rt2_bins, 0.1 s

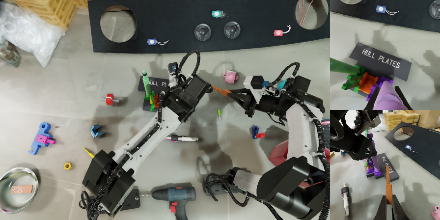R 304 -252 228, 57 75 -34, 79 -61 -2, 8. L 381 -60 173, 71 5 -71, 8 -100 2, 22. Camera 87 17 829, 30 -5 -95, -15 -99 0

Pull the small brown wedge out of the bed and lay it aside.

0 128 128 128 128 128 128 255 128 128 128 128 128 128 255
